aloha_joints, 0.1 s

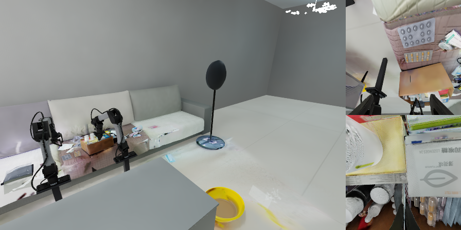R joints 22 99 75 -57 -4 18, 321 -141 106, 13 13 -98, 8 -99 -12, 4. L joints -8 104 96 -84 22 -86, 316 175 176, -8 -36 -93, 98 -20 -1, 75. Camera -1318 182 898, 74 -58 -33, -62 -79 0
[-0.136, 1.815, 1.672, -1.459, 0.379, -1.496, 0.81, 0.375, 1.725, 1.313, -0.991, -0.073, 0.307, 0.04]

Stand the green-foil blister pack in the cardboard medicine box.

[-0.136, 1.815, 1.672, -1.459, 0.379, -1.496, 0.81, 0.377, 1.753, 1.286, -0.962, -0.074, 0.309, 0.00]
